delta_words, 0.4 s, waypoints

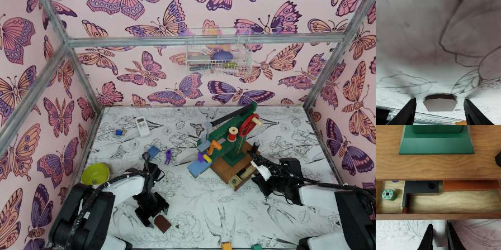R 271 852 410, -45 71 54, 77 0 64, 16. L -126 866 252, 25 94 -25, 71 0 71, 62. Camera 880, -1 77 64, 100 2 0

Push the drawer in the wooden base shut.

R left 14 away 19 tipaway 1 close 8 L away 1 tipaway 0 open 1
